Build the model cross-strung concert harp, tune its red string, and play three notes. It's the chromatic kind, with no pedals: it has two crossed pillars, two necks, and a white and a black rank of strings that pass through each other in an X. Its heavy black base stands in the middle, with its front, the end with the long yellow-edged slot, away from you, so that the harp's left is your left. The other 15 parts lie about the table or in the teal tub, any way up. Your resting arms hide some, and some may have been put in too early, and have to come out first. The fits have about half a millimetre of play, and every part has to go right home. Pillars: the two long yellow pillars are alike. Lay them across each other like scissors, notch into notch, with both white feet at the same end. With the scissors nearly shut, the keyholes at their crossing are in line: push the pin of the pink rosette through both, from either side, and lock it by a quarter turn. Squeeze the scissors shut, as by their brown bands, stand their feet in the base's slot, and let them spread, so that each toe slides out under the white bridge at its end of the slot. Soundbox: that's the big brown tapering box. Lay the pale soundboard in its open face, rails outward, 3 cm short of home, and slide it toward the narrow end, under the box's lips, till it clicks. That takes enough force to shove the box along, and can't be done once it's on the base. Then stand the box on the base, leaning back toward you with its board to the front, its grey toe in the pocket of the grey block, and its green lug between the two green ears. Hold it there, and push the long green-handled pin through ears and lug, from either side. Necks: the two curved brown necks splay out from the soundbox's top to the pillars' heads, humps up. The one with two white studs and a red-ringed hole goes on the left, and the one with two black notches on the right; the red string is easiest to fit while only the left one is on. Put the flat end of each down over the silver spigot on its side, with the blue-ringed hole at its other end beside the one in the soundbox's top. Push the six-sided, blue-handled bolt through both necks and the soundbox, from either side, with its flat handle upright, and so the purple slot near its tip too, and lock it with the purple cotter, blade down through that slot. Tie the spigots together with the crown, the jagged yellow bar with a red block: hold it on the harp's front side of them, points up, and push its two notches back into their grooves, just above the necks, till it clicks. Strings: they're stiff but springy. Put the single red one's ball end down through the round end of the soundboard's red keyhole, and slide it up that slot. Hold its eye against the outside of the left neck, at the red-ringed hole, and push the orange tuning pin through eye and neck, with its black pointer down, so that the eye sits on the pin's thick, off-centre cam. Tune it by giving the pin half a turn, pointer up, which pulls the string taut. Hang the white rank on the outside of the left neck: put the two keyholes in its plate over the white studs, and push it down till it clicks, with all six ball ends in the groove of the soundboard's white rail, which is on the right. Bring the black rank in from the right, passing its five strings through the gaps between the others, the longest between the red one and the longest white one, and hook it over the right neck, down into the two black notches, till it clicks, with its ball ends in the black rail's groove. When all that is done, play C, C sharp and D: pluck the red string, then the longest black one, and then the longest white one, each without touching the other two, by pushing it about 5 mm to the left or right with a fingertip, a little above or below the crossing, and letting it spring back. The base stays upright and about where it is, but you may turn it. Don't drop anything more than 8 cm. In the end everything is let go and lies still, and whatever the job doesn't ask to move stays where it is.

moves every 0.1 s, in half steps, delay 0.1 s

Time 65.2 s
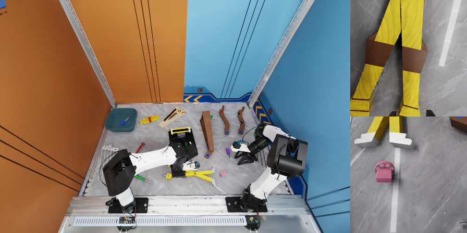C550 R589700333440576475499531595044 L502703320500600499509499400026

R471470451470502522500
R471470451470502522500
R471470451470502522500
R475472454471502519500
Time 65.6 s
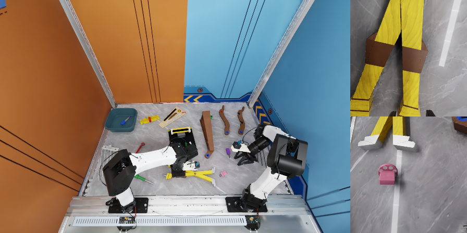C550 R588700332438574473498532595044 L502703320500600499509499400026

R480472463477502513500
R487474471482500509500
R489478476486500507500
R494484483489500504500
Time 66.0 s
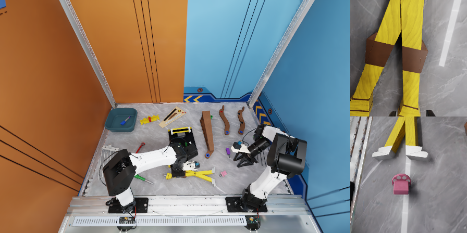C550 R586698329434568469496539592044 L502703320500600499509499400026

R496490489492500503500
R500496494
hold
hold
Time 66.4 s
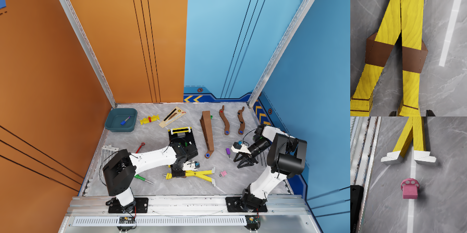C550 R585696327433566466496542591044 L502703320500600499509499400026

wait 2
R489516500501502497500
R479532501506502498500
R467544497506504498500
R463550505511504496500
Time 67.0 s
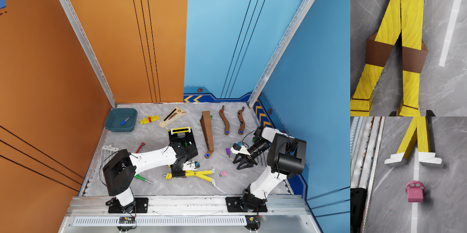C550 R583698325431563464495545589044 L502703320500600499509499400026

R475540513514504493500
R479536518516504492500
R482532521519504493500
R480530516517504494500
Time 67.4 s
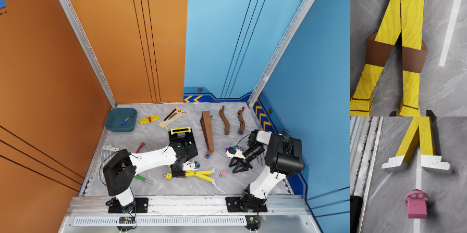C550 R578703322432563463495547588044 L502703320500600499509499400026

R485524516515504495500
R487520517515504495500
R489516517515502495500
R488516513513502495500
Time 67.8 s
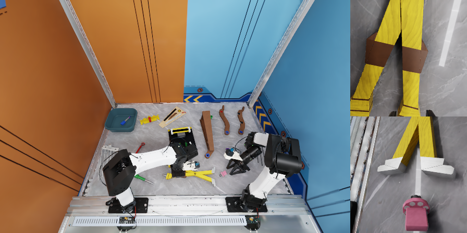C550 R576706321432563463496546588044 L502703320500600499509499400026

R489514510513500495500
R489514510512500498500
R490512512512502498500
R494510517514502497500
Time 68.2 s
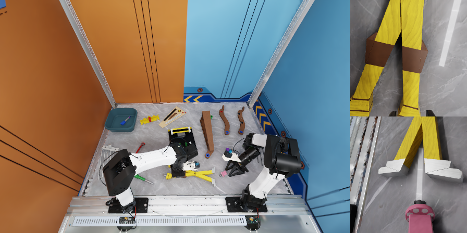C550 R574707319432563462495547588044 L502703320500600499509499400026

R496508518513502495500
R499508520513502495500
R499506520513502495500
R499506520514502497500
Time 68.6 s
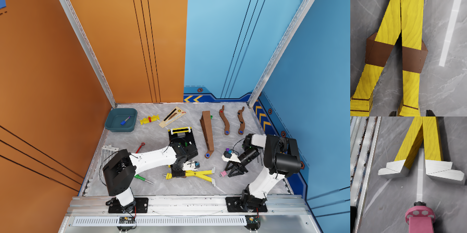C550 R573708319432563462495547588044 L502703320500600499509499400026

R500506517512502498500
R500504511508502499500
R500504506
hold
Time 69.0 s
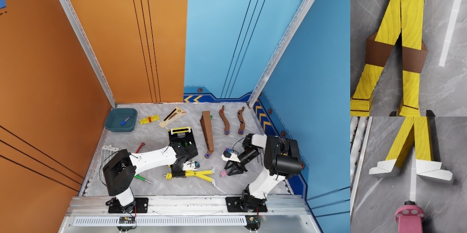C550 R573709321433566466496542590044 L502703320500600499509499400026

hold
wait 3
R495502498
R490508497
R491508499
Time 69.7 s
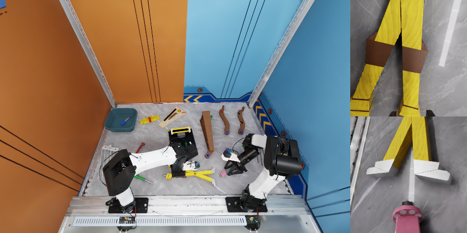C550 R573709321433566467496542591044 L502703320500600499509499400026

R491510499
R491510499
R493508498
R492508496
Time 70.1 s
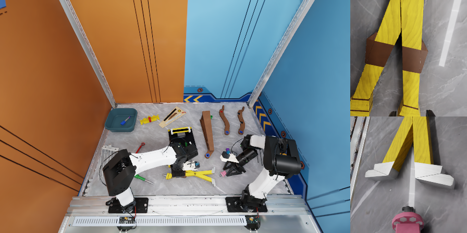C550 R572710320433566466496542591044 L502703320500600499509499400026

R492508495
R492508495
R496504499
R499502504
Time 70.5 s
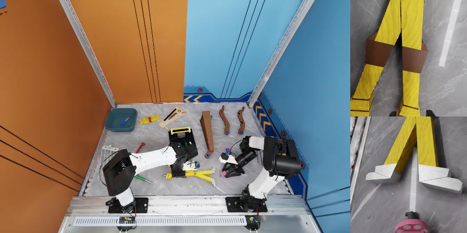C550 R570711319433566466496543590044 L502703320500600499509499400026

R499502504
hold
hold
hold
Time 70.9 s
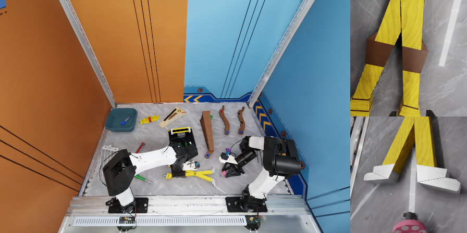C550 R570711319433566466496542591044 L502703320500600499509499400026

hold
R500500500500500500460
R500500500500500500460
R500500500500500500477
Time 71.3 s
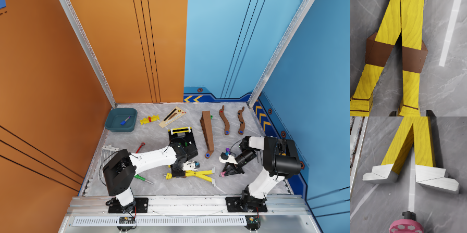C550 R570711320432566467496542591023 L502703320500600499509499400026

R500500500500498500480
R500500500500498500480
R500500500500500500480
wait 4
R500474494496500499490 L497496516501490497500
R500450489492498501490 L495490532502478495500
R502438493499492496490 L490482555504464492500
R502438499504486492490 L486474571505454490500
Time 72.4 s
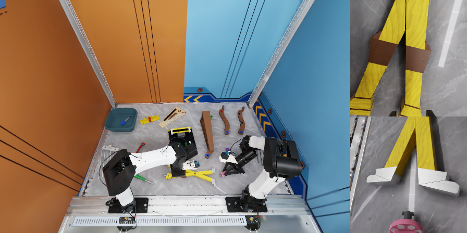C550 R570709320433566467496541591022 L502703321500600500513500401026

R498458494508474486490 L482470579507450489500
R497478491506466483490 L477470578507448489500
R496490489507460478490 L472468576507448489500
R500496494511458477490 L466468576507448489500
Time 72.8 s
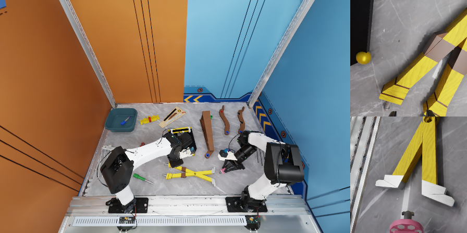C550 R568702321438570466489536593022 L499699332505600503534502406026

R500494500517458477490 L462466576507448489500
R501494504519458476490 L459464575509448488500
R498492507522458477490 L455462574509448488500
R497492510523458477490 L451462571509448488500
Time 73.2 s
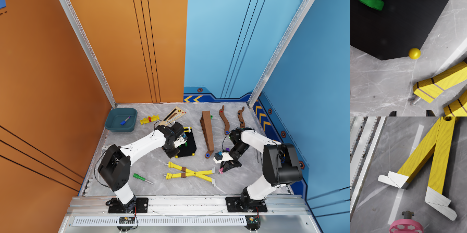C550 R565702322454579459470529591022 L493694346509599509561502421026

R503494508517470483490 L465470549507464491500
R502492512519470482490 L462470548507464491500
R499492515522468484490 L456466550509462490500
R499492515519472487490 L464468543509468490500
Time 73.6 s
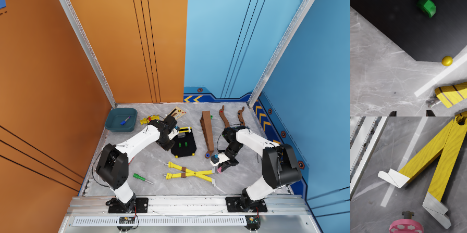C550 R563701322467585459457525587022 L486691355510599514576502435026

R495488517522468485490 L459466545509468490500
R492486520527466486490 L460464542509468490500
R485484523532460484490 L461464544511470490500
R479482525535458485490 L461464540510472492500
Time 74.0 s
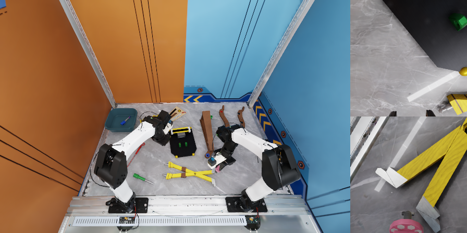C550 R559699323477590463445520581022 L479688361510598519586501448026

R476486528535458485490 L477474523508482493500
R473490531535458485490 L490478514507490495500
R469494531538458486490 L496484506505496496500
R467496531538458486490 L496484506505496496500
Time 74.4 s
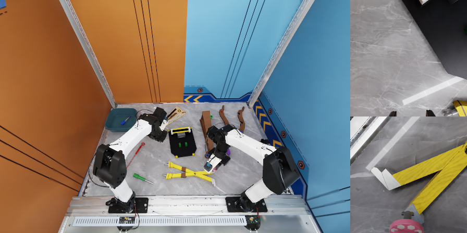C550 R553697323490595471429514569022 L476686364510597521590500456026

R462496531538458488490 L496484506506498498500
R457494533541458489490 L496484506506498498500
R450492533542458491490 L498486505506498498500
R447492530542460491490 L498490505
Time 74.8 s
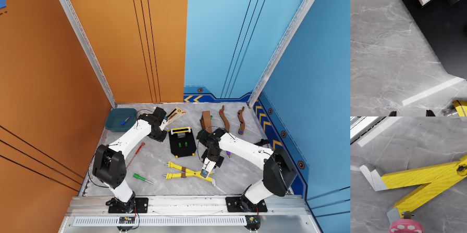C550 R546696323499598483416509554022 L476685365511597522590500456026

R442488528542460493490 L498494505
R439488526541460496490 L499498504
R435488521539462496490
R434486518538464499490
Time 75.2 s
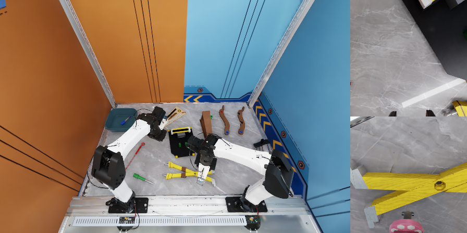C550 R537695321503600498406504535022 L475684365511597523590500457026

R434490518537470502490
R437492521534474505490
R452496526527484505490
R464508530521490505490
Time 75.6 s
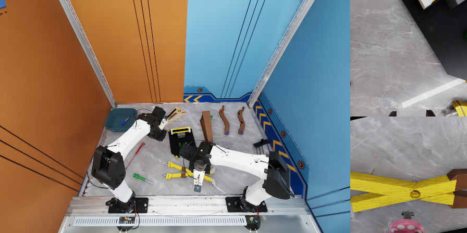C550 R529694318502600509402500520022 L475684365511597523590500457026

R472516529518494504490
R477522525516494503490
R484522521513494500490
R490524519510496498490
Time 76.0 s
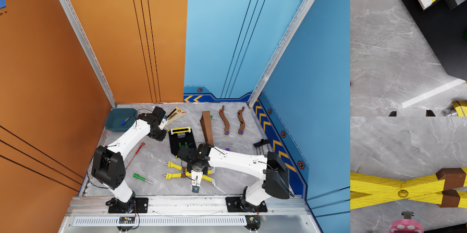C550 R526695319499599513402497518022 L475684365511597524590500457026

R492522520510496498490
R496526518509496497490
R498526518509496497490
R496526518509496497490
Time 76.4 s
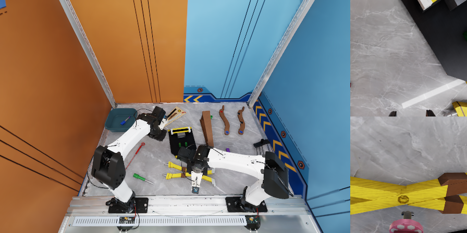C550 R527697319500599513402498517022 L475684365511596524590500457026

R496522518509496497490
R494516519509496497490
R492510520510496498490
R492508520510496498490
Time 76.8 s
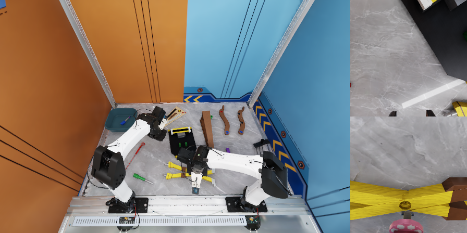C550 R527699319501599513402499517022 L475684365511596524590500457026

R494508519510496498490
R494508519510496498490
R495508517508498497490
R498506511506498498490
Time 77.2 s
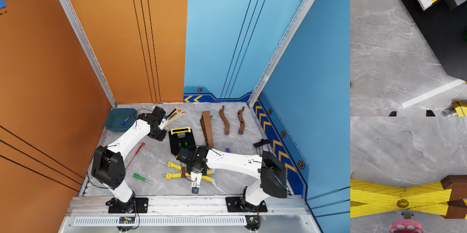C550 R526700320501599515401498516022 L475684365511596524590500457026

R498502507
hold
hold
hold
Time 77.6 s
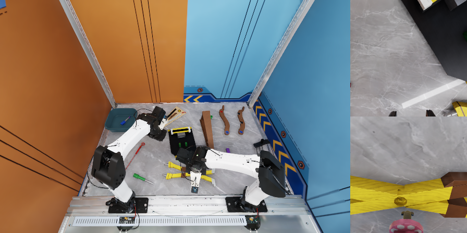C550 R526701321501599517401499515022 L475684365511596524590500457026

hold
R501500497
R503504497
R505506496
R505508496
R504504499
R502502499
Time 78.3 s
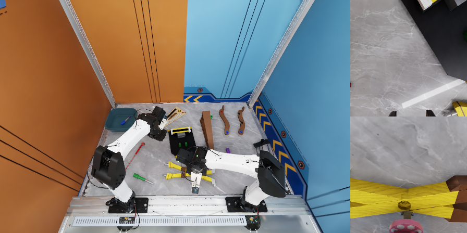C550 R527702321503599517401500515022 L475684365511596524590500457026

R504502499
R506504498
R504500499
R500494500
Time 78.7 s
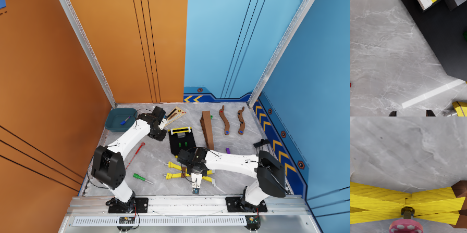C550 R528704321503599516401501515022 L475684365511596524590500457026

R500492500
R500492500
R500492500
R500490500
R500490500
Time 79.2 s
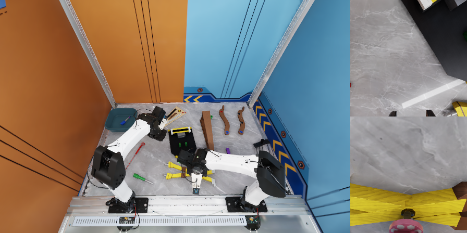C550 R528704321503599517401500515022 L475684365511596524590500457026

R500492500
hold
hold
hold
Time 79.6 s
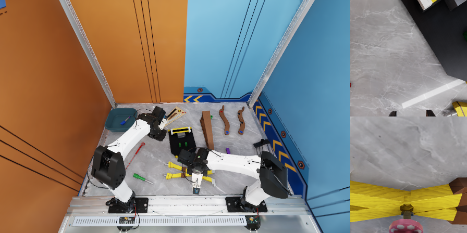C550 R528703321501598517401499515022 L475684365511596524590500457026

hold
R500504500
R498506501
R499510498
R499512498
R499512498
R496506501
R496506501
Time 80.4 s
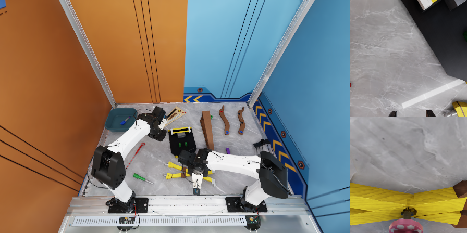C550 R528704320502599517401499515022 L475684365511596524590500457026

R496506501
R496506501
R498506501
R500506500
R500506500
R500506500
R500506500
R500506500
R500506500
R500506500
R500504500
R499504498504500499490
R497504499
R497504497
R497502497504502499490
R497502497
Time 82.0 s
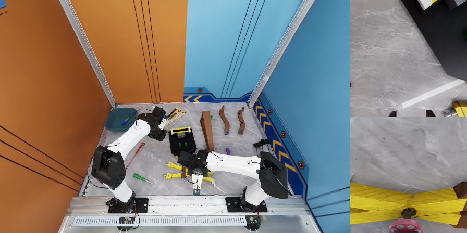C550 R528704320503598519401500514022 L475684365511596524590500457026

R497500497504502499490
R496500495
R494500494502500499490
R494498494
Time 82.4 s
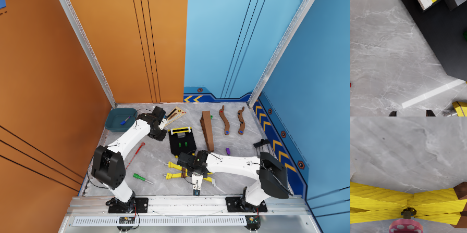C550 R528704320503598521401500514022 L475684365511596524590500457026

R494500494
R496500495
R497498497
R499498496
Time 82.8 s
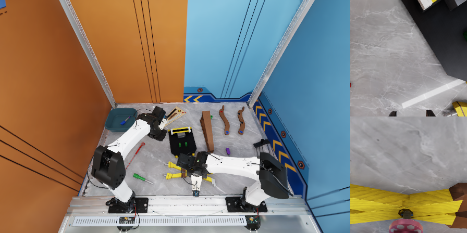C550 R527704320502597523401499513022 L475684365511596524590500457026

R499498496
R499498496
R499498496
R499498496
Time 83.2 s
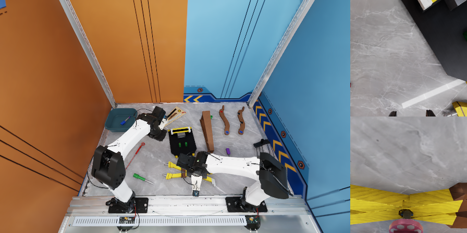C550 R527704320502597523401499514022 L475684365511596524590500457026

R499496496
R497496497
R497496497
R497496499
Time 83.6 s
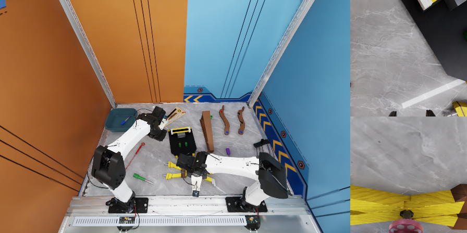C550 R527704319503597522401500514022 L475684365511596524590500457026

R497496499
R498496501
R496498501
R496502501
R494506502503500503490
R496510501
R499514503
R503514501
R503514501
R503514501
R502514499
R502514499
R503514501
